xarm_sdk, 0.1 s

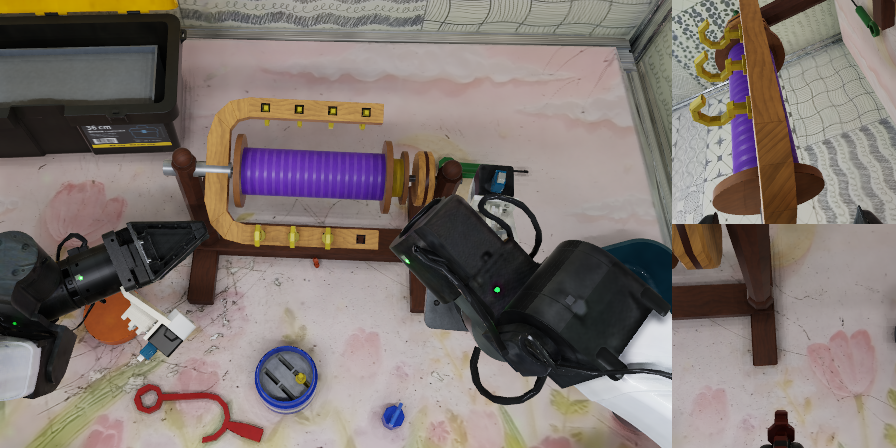R 223 -177 238, 50 -10 -86, -10 -99 6, 5. L 302 117 176, 43 -91 2, 36 15 -92, 56. Camera -3 -11 843, 43 -4 -90, -1 -100 4
right.set_servo_cartesian([223.1, -176.6, 238.0, 176.3, -30.2, -4.1])
right.set_gripper_position(46)
left.set_servo_cartesian([301.9, 117.3, 175.5, -89.0, 22.9, -154.5])
left.set_gripper_position(540)

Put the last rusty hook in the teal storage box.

right.set_servo_cartesian([212.3, -204.4, 227.4, 177.0, -27.0, -2.7])
right.set_gripper_position(0)
left.set_servo_cartesian([291.0, 129.5, 182.3, -90.0, 20.7, -156.4])
left.set_gripper_position(544)
